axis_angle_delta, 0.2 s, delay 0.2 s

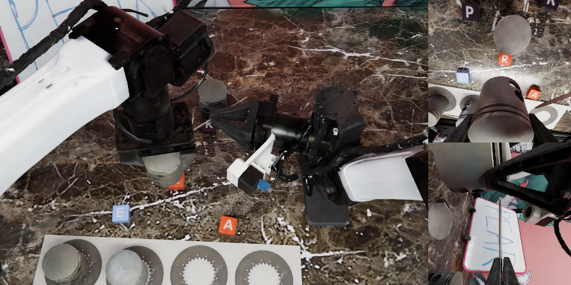R 352 8 153, 24 97 -1, 6 0 100, 2. L 281 94 160, -1 1 -100, 17 -99 -1, 57. Camera 5 0 713, 48 2 -88, 1 -100 -2

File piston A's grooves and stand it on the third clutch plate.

right position: -1.0 1.0 0.1; rotation: 0.19 0.74 0.64 2.7; gripper: 0.0
left position: 0.2 0.2 -0.1; rotation: -0.03 0.13 -0.99 3.5; gripper: 1.7
